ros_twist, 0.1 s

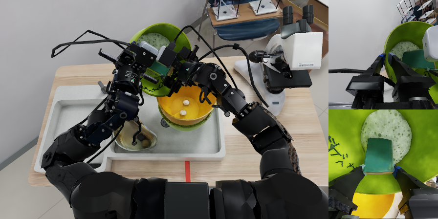R 411 60 306, 61 56 -56, 79 -52 33, 55. L 401 139 425, 99 -6 -11, -12 -74 -67, 6. Camera -4 10 864, 43 9 -90, 2 -100 -9

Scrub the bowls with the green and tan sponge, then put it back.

right_twist: {linear: {x: 0.052, y: 0.045, z: -0.066}, angular: {x: -0.02, y: 0.02, z: -0.03}}
right_gripper: {position: 0.013}
left_twist: {linear: {x: -0.001, y: 0.005, z: 0.001}, angular: {x: 0.02, y: 0.00, z: 0.03}}
left_gripper: {position: 0.000}
